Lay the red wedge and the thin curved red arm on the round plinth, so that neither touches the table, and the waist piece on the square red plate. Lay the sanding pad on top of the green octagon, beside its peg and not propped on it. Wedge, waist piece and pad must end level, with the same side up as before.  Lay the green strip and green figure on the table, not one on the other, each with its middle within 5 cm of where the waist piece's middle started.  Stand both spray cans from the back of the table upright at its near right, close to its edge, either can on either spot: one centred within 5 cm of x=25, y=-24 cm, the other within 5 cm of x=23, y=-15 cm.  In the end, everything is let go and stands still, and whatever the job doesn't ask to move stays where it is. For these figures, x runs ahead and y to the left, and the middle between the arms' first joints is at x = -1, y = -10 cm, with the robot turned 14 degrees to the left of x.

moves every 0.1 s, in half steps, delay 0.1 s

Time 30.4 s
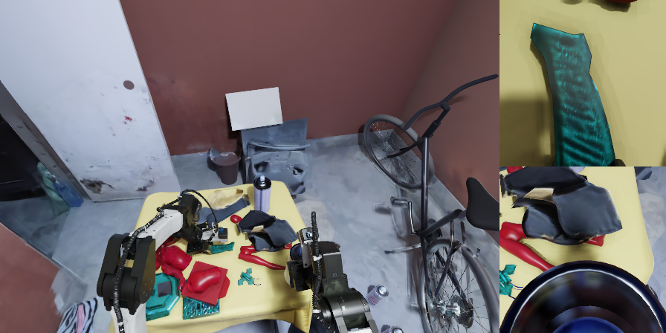C547 R533680322485573567598501521067 L461720353541591501500501400033

R500526500507500499490 L520478501498500486490
R498498510514500501490 L520478501498500486490
R499484514517500501490 L520478501498500486490
R501486513515500502490 L520478501498500486490
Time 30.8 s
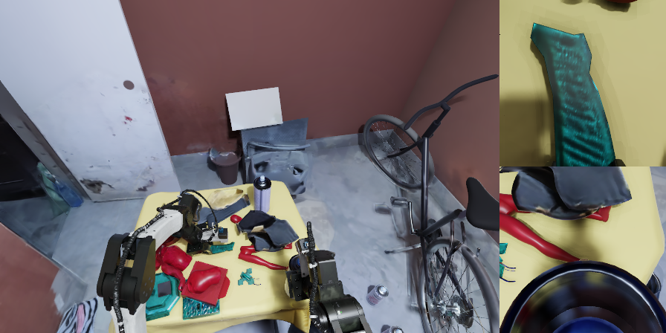C547 R533688320485576563598501521067 L461720353541591501500501400033

R502488509514500501490 L518478503497500487490
R501490507513500499490 L514482501496500490490
R500490506511500501490 L509490498496500493490
R501494504507500499490 L503500492
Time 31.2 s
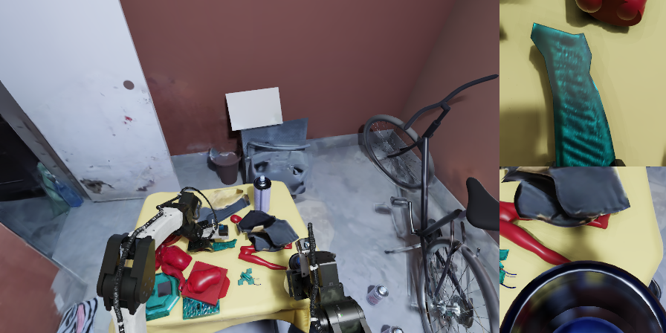C547 R533687321485574566598501521067 L463717354546589501500501400033

R501498504 L500504494
L497504497
L499506498
L499506498
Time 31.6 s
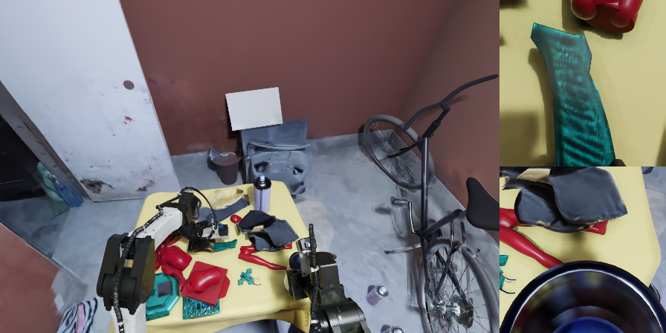C547 R533686321485572568598501521067 L463716354547588500500500400033

L499504498
hold
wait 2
R498508504501500502490 L495514504504500502490
R498516510504500502490 L491524511507500502490
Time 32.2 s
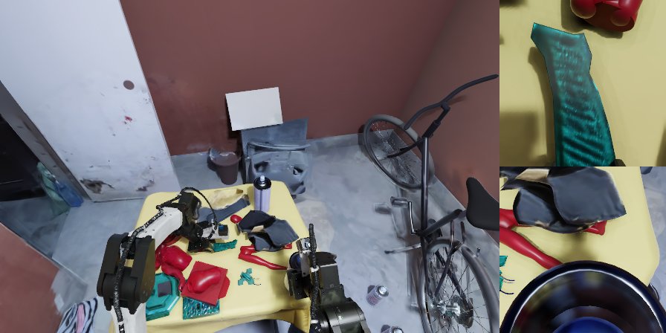C547 R533687321485572568598500521067 L463717354547588500500499400033

R498528507 L490534506
R498532504 L491540502501500502490
R498526501 L494532500
R500520500503500500490 L497520500
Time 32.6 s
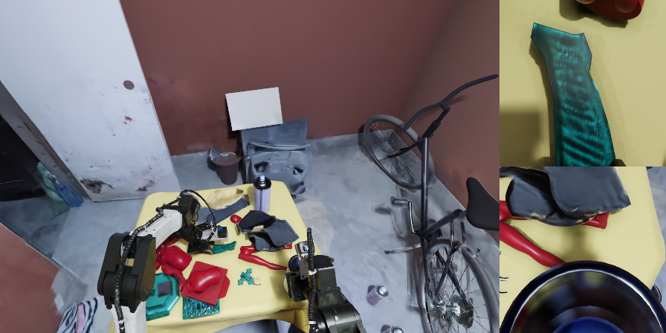C547 R533693321485572567598500521067 L462720353547588499501499400033

R498508501 L497510500
R500506500498500501490 L498506501
R500506497 L497506500501502502515
R500506497 L498506494500502503515
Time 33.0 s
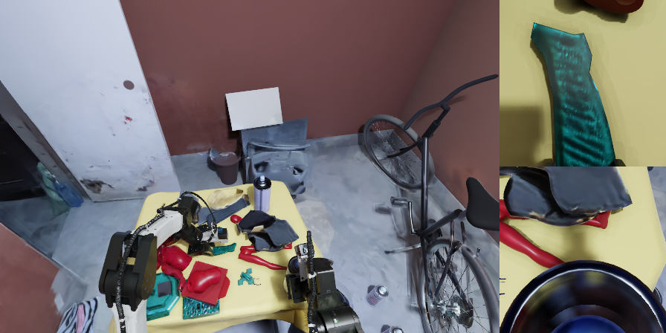C547 R533694322485571569598500521067 L462722353547588499501498400035

R499510493496498501524 L493490482495502504512
R499514490494498500524 L489476472490504506500
R500508479486498499515 L490446482495514515500
R504504465477498498500 L490414504503524524500
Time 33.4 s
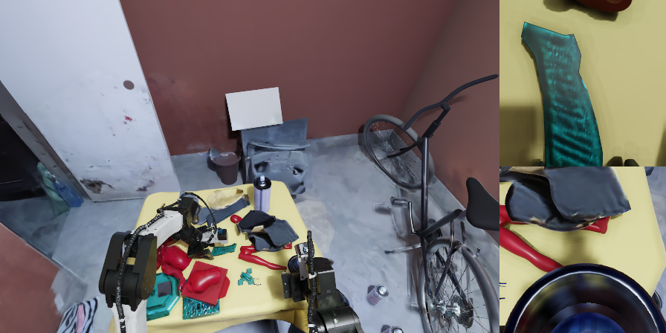C547 R533693322485570570598500521090 L462721351546589495501494400047

R504462459473498497500 L507412557523542533512
R503416455473496497500 L525430587534558542512
R490394467471488494500 L546462595535564541506
R475404469464480492500 L549486593533562541500
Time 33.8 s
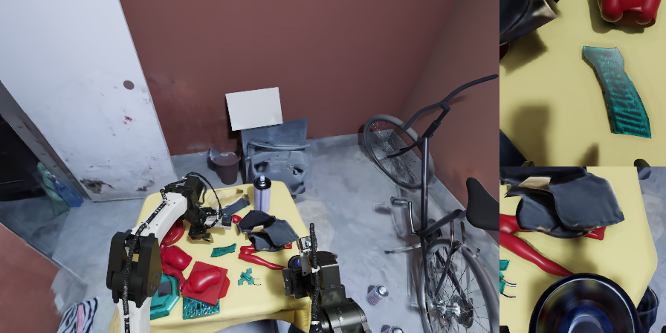C547 R533681322485570570598500521090 L466706364535594503483509402059

R448464474449462484460 L540490579529550530500
R426512476438446477460 L532484573528538523500
R408568474424432465462 L521482551522526516500
R400590473418424455482 L517486538518516511500
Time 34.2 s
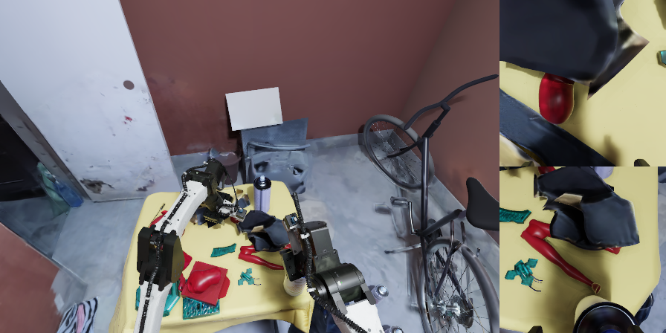C547 R523669326479580556592497539046 L475704379527596512460522411059

R391594481423422448491 L510494518509510508500
R391590491431424446500 L507498508507506508500
R402596500452438454500 L504500505505504506500
R417610508466452461500 L503500503505504506500
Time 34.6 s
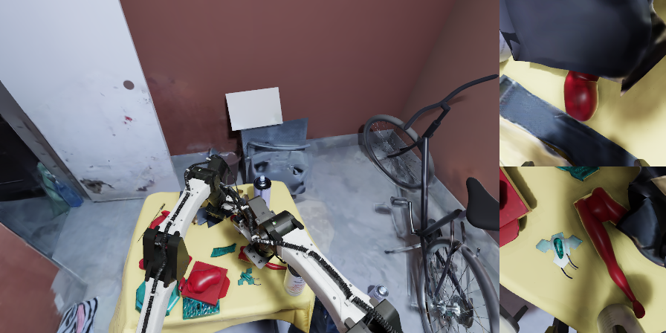C547 R500685331484597518568497573033 L476703383527595515456525414059

R461618494475472471500 L503500503505504506500
R483612493483486480500 L503500503505504506500
R514584477483494483500 L503500503505504506500
R536572456476498478500 L503500503505504506500
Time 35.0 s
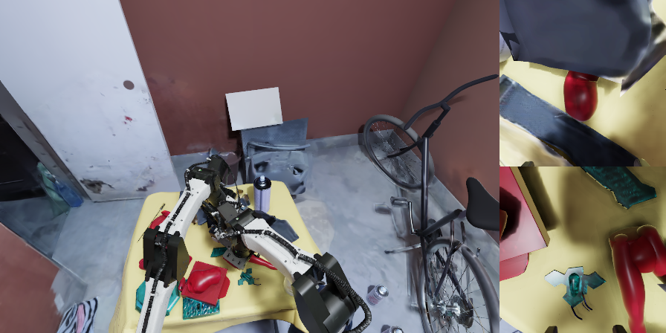C547 R489701334492599509555497583033 L477703383526595515456525414059

R537550454476498481500 L501500504504502505500
R535536459479498482500 L500498506
R531526462480498483500 L498498504
R531524462480498483500 L500498506
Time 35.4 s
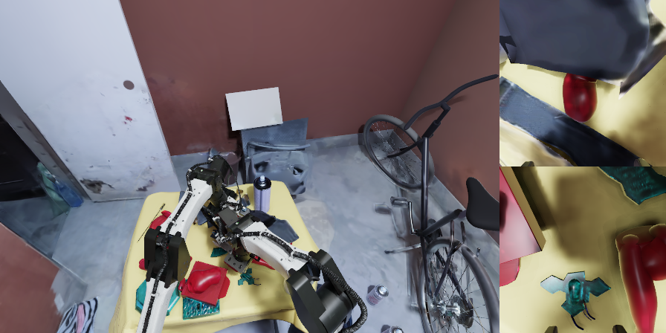C547 R490706333494600507555497583033 L477703382524596515454525415059

R532524461480498483500 L501498504
R532524461479498482500
R532522461480498483500
R529514467483498486500
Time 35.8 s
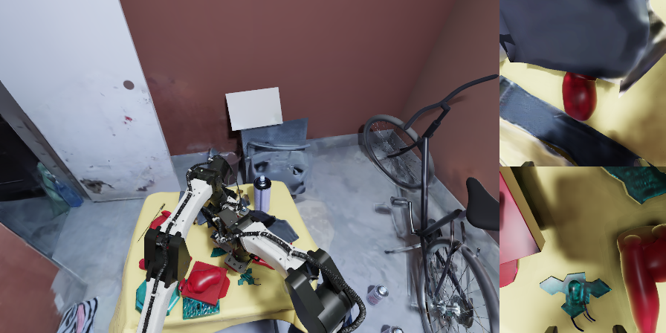C547 R490708333495600506555498583033 L477703383524596515454525415059

R526506469485500489500
R520500474489500491500
R515500481492500494500
R511500488493500495500
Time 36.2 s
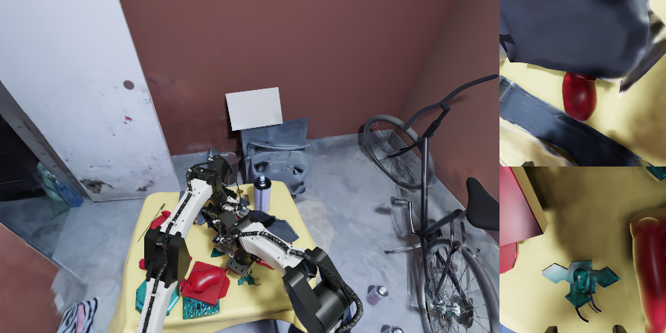C547 R492709330499600501554500584033 L477703383524596515454525415059

R505500493
hold
hold
R497500503
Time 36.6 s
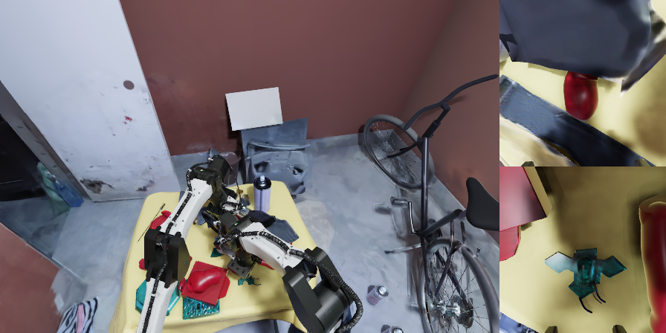C547 R494709328501600498554501584033 L477703383524596516454525415059

R497498505
R497498505
R495498504
R495496504
R495496504
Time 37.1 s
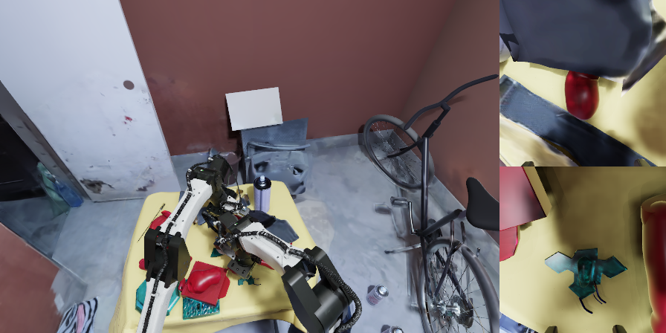C547 R494709328501600498554501584033 L477703383524596516454526415059

R495496504
R495496504
R495496504
R495496504
R495496504 L508506506499502490500
R495496504 L517514514500504482500
R497498503 L520544520496502477500
L520570525495502476500
L513584521494500484500
L506588510492498494500
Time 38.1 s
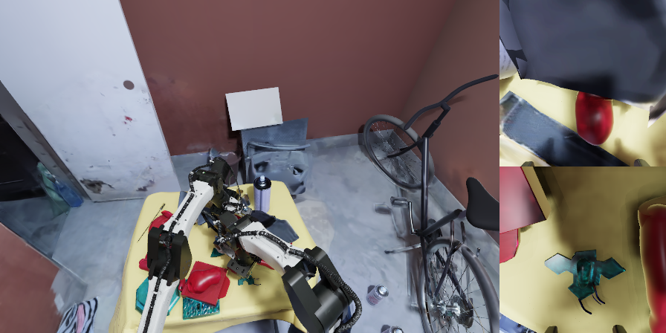C547 R493709328501600498554501584033 L480709386532594515455529415059

R495500507503502503500 L507568496493500498500
R491500511507502505500 L508546491493500498500
R485516519509504508500 L502528487493500498500
R477534528514504509500 L501518489494500500500
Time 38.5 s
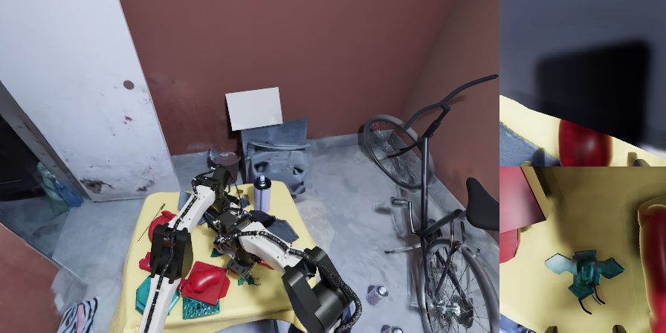C547 R493709329501600499554501584033 L480719387532594512456527414059

R483566520509504508500 L501518486493500498500
R492596507504504505500 L501518486493500498500
R508592491496504498500 L501516486493500498500
R511570485495504497500 L501514486493500498500
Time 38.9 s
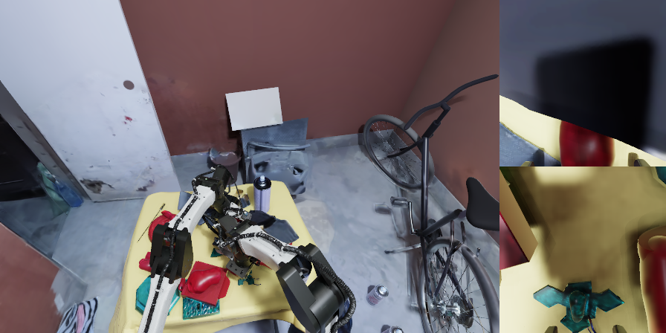C547 R492717330499600501554500584033 L480719387532594513456527415059

R508538491499504498500 L501514486493500498465
R506520492499504498500 L501512489494500500465
R506516492 L501506492496500498482
R508516491 L499504490494498500492
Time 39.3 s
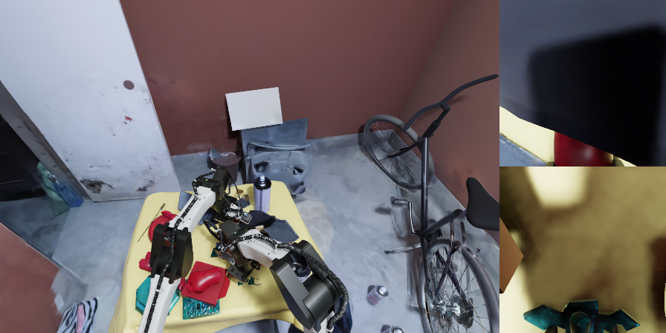C547 R492722330500600500554500584033 L480720386533594512456526414032

R508516491 L497486484494498500492
R508516491 L496466477494498500492
R511516485496504495475 L484414479499492498490
R517516480492504494475 L473360478503488497490
R526492466488504489489 L429338485510474496490
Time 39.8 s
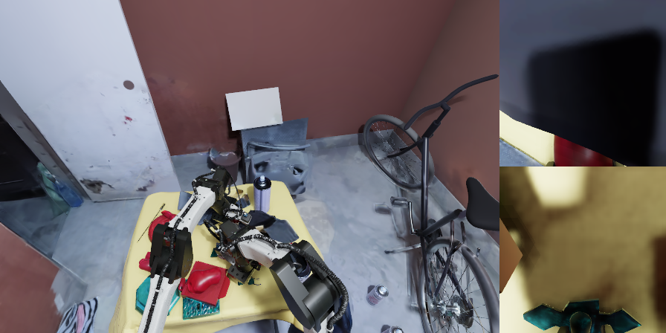C547 R492722329500600499555501584014 L480720384533594509456524413032

R539468453481504485500 L392322501519464494490
R533418458480512483500 L343354502519454497490
R525370465481520482500 L317400500513448499490
R462366530499534496500 L314450487507448502490
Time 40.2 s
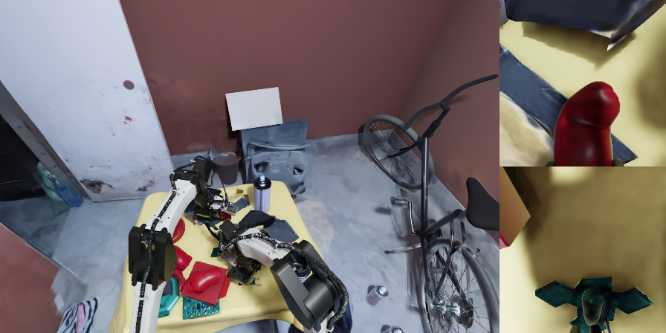C547 R495718327505600493557503582006 L463702382532593516472526408032

R419388571508544503500 L320468485505450503490
R407454579510538505500 L324464484510450505490
R414518569503528503500 L322450488515450505490
R457552530495514497500 L329442495521452509490
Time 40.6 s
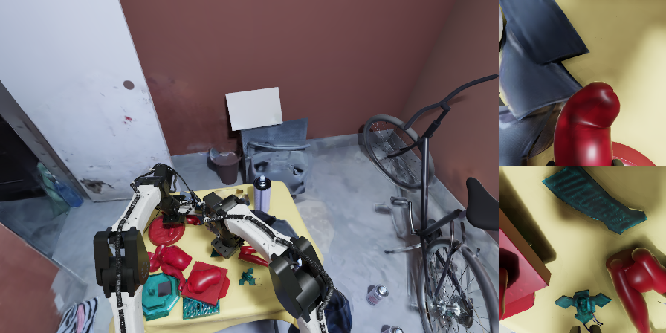C547 R480701341498600502569500572006 L434705376528595517498518402032

R481548511497506497500 L338442503525456510490
R496522498499502498500 L383474512523470512490
R499508496 L420506514522480513490
R500508494 L459518504514490509490
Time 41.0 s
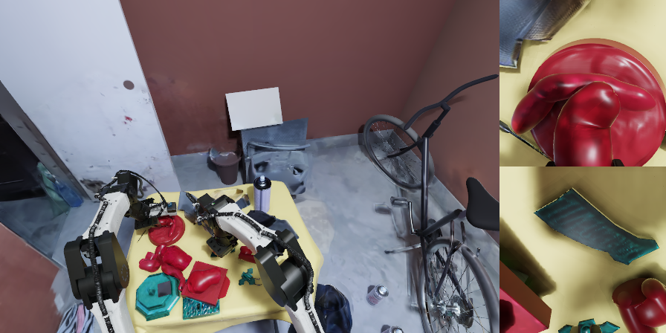C547 R477708344500600499572501570006 L411706373523594526519522404032

R499508493 L483516496507494508490
R499504496 L486488505508496509490
R499504496 L487486503507496508490
R499504496 L486484505505496509490
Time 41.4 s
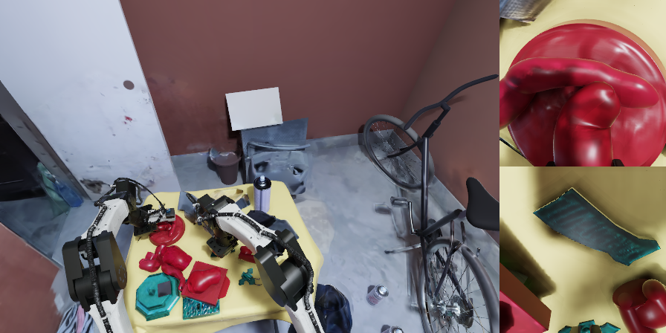C547 R477708344500600499572501570006 L409711372522594527521522405032

R499504496 L486484502504496507490
R499502496 L486484502504496507490
L486484502504496507490
R497496500 L487484503504496507490
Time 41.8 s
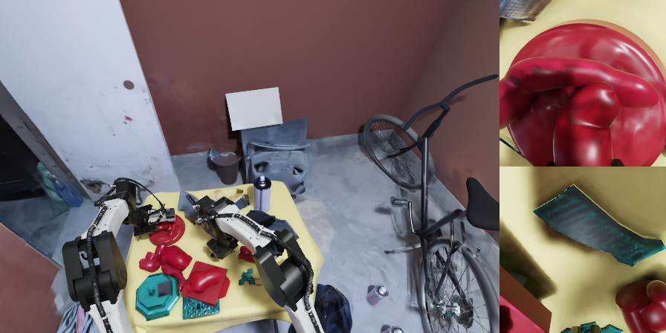C547 R477710343501600498572501570006 L409711372522594527521522405032

R498492501 L489484502504496507490
R498492501 L490486504504498507490
R501492502 L493484504504500505490
R501492502 L497484505
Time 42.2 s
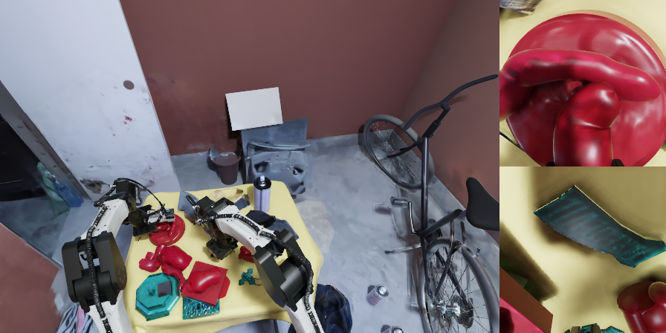C547 R477710343501600498572501569006 L408711371519595527522522405032

R500492500 L500484506
R500492503 L502484506
R500494500 L502488506
R501494502 L504492505
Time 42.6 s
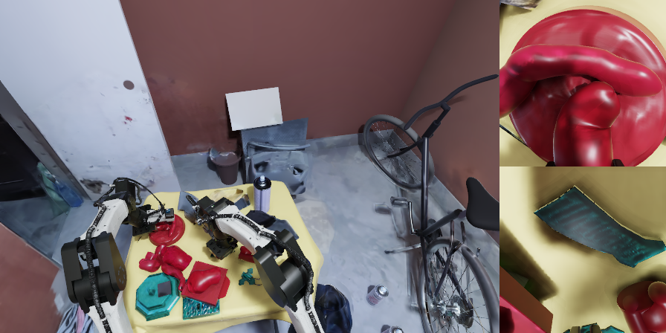C547 R477710343500600498572501569006 L408710371518595527522523405032

R500496500 L504494505
L502494506
L502494506
L502494506
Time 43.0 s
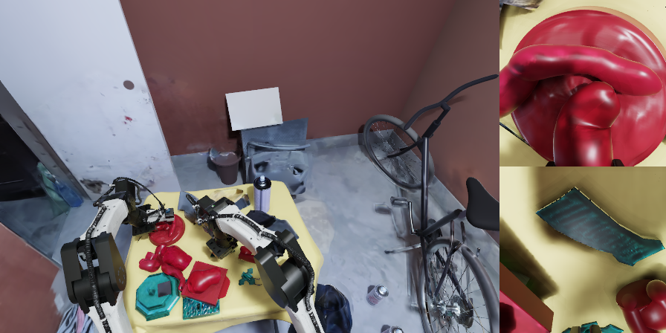C547 R477709343500600499572501569006 L408710371518594528522524405032

L504496505
L503498503
hold
hold
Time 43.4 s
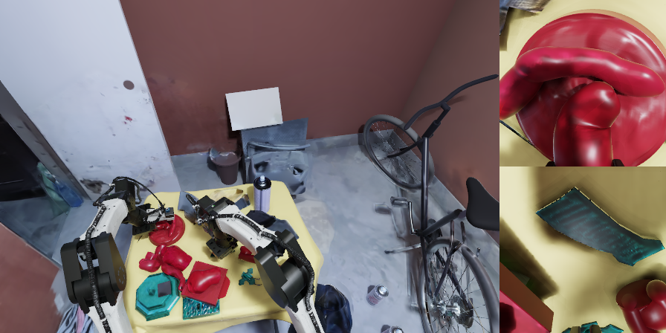C547 R477709343500600499572501569006 L408709372518594528522524405032

hold
hold
hold
R506500498501490502522 L490506504501502502490
R512500495504482502522 L478512508504502502490
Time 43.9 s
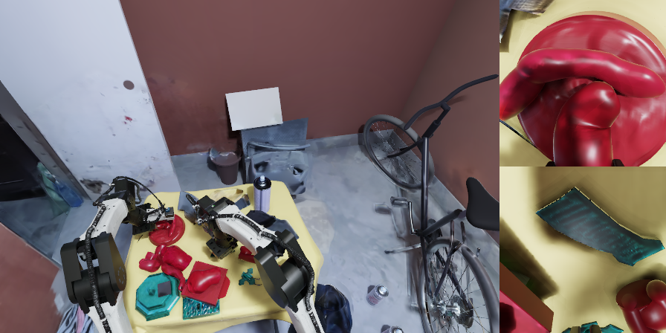C547 R477709343500600499572501570011 L408709372519594529521525405032

R540500473505470503512 L474522510
R561494457505464503500 L467534510
R573490447504466502500 L476542505499498498490
R567488455503472503500 L487552501
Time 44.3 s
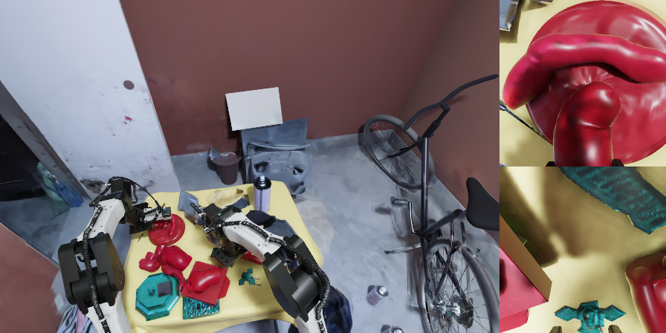C547 R484710334501600498563501578028 L405709373518593532520528406032

R553496472503482503500 L496554495492498497490
R541504483500490500500 L501556489489498496490
R522506494 L501558486486498496490
R511504504500498500500 L502558485486498496490
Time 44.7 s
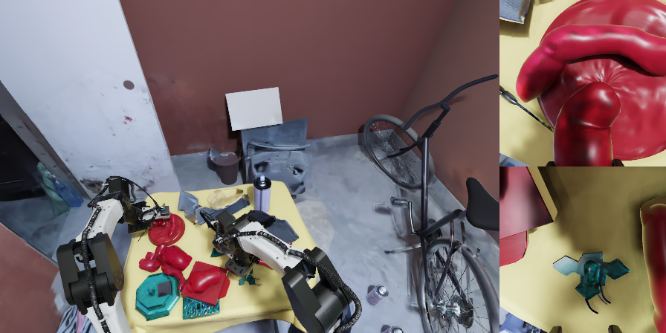C547 R493708328501600498556501583028 L404708375517592534520531407032

R507502508 L504560480483498496521
R505502509 L505562475482498494521
R505502509 L510542462476498494514
R505502509 L513520451472498492500
